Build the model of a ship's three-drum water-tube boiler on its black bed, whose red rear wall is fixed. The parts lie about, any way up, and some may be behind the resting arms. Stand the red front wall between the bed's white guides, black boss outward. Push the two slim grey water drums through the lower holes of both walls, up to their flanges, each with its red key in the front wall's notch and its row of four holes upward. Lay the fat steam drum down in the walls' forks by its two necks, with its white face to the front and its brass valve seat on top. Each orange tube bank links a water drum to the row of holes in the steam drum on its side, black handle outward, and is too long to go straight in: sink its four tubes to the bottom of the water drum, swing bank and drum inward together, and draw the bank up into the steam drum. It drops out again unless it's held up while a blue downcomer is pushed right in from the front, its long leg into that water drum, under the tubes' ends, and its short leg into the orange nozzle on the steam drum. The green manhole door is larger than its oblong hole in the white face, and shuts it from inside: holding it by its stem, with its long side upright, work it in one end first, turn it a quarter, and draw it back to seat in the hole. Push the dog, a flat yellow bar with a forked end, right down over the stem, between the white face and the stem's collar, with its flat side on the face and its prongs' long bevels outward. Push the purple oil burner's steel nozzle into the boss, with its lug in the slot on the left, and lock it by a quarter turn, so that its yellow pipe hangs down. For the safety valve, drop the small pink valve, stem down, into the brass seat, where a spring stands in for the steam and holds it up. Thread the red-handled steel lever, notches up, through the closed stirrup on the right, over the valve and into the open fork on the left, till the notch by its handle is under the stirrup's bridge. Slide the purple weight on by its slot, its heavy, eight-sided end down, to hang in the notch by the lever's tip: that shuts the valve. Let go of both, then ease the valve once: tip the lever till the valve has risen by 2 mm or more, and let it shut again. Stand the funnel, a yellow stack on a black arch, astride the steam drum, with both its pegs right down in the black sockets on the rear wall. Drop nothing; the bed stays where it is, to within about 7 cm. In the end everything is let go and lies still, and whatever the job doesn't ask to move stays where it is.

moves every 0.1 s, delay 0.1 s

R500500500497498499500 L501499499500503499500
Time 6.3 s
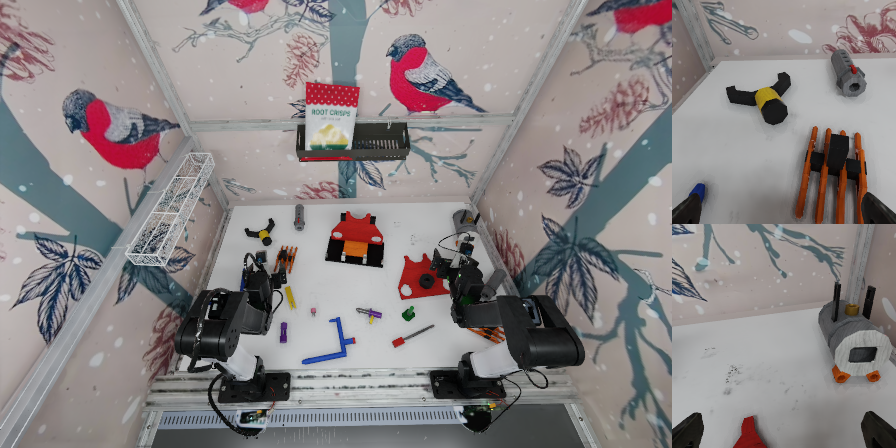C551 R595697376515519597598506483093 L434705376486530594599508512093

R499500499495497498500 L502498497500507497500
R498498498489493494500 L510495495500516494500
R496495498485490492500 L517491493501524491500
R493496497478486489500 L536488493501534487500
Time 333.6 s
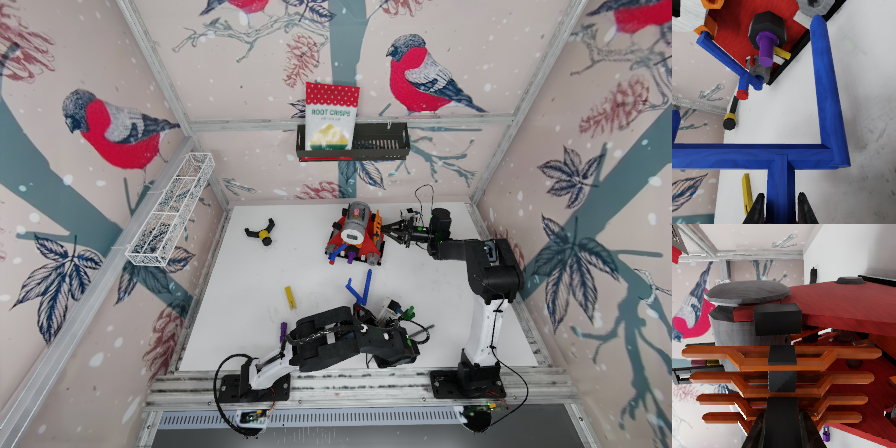C551 R539689398404508528507600495018 L512711336469531590549586487017

R500498501
R500498501
hold
hold
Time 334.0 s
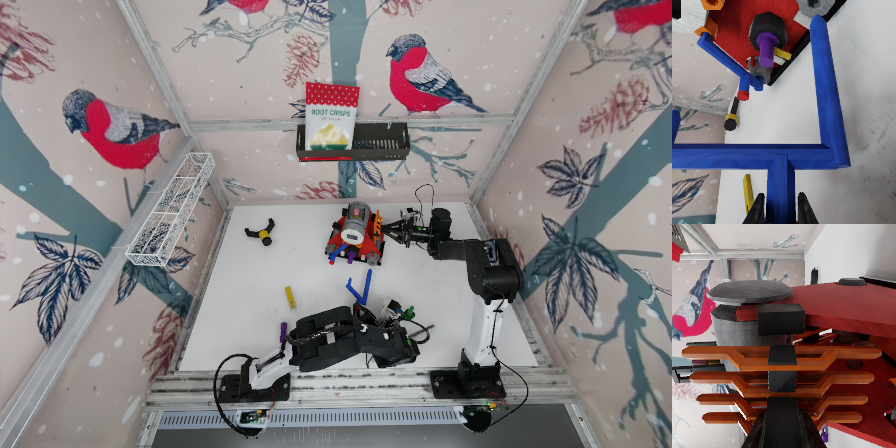C551 R539688398404507528507600497018 L512711336469531590548587487017

hold
R500504501
R501508501
R501513500
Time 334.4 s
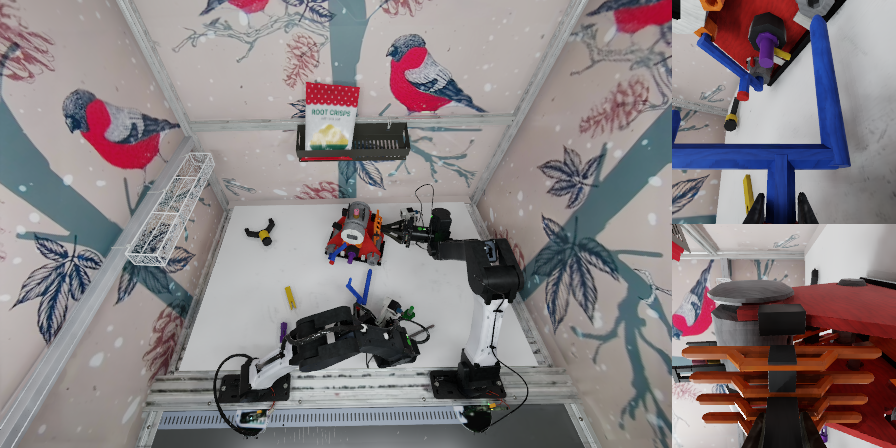C551 R539689398404507528507600498018 L512711336469531590548587487017

R502516500
R502517499
R503518498
R503517498
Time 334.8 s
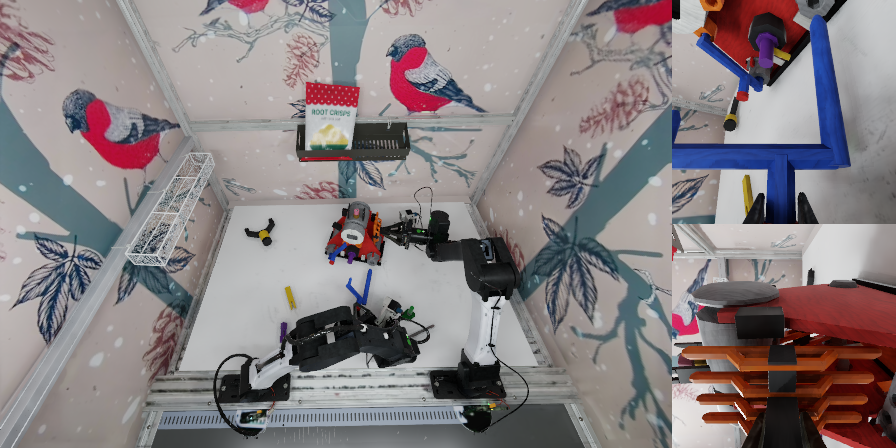C551 R539693398404507528507600498018 L512711336469531590549586487017

R503515498500500501490
R503510499
R503507499
R503503499
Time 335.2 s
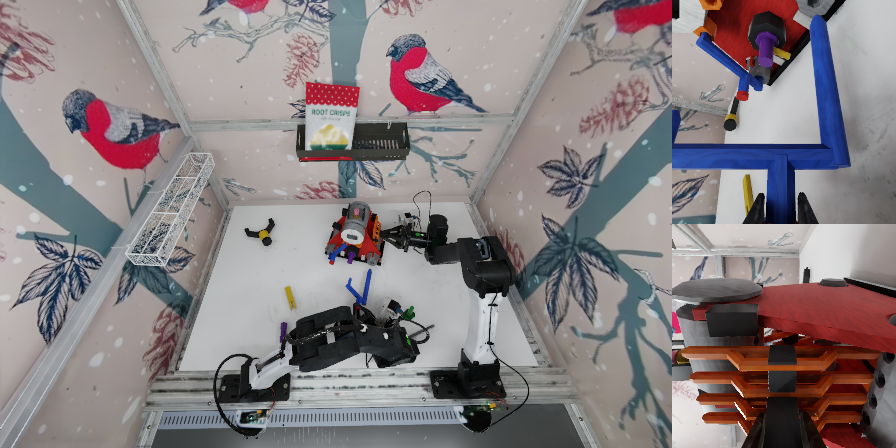C551 R539696398404506528507600500018 L512711336469531590548587487017

R503502499
R503503499
R504504499497501500490
R504504499497501500490
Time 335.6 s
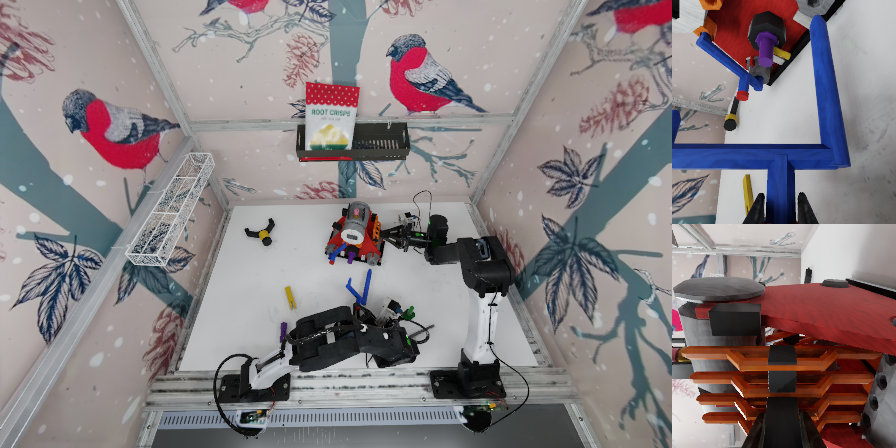C551 R539696398404506527506600501018 L512711336469531590548587487017

R503504499497501500490
R502503499497501500490
R502503499497501500490
R502503499
R502503499
R502502499
R502502500
R502502500
R502501500
R503501500
R503501500
R503501500
R502502500
R502502500
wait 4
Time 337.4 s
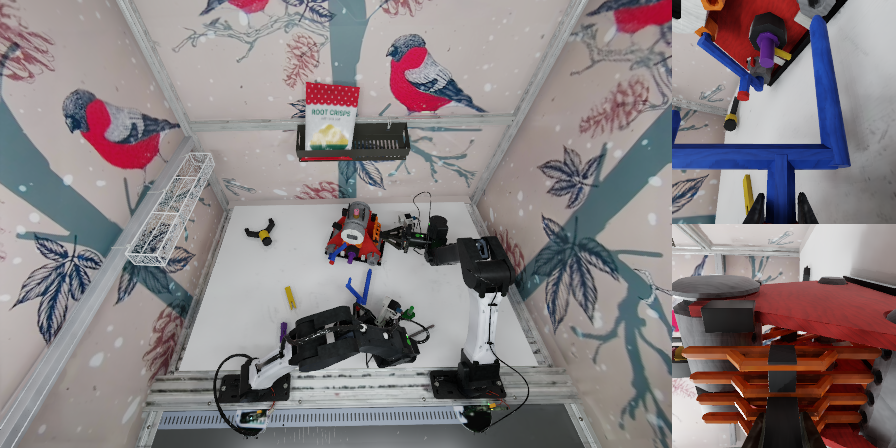C551 R539697397404506527506600500018 L512711336469531590549586487017

hold
hold
hold
hold
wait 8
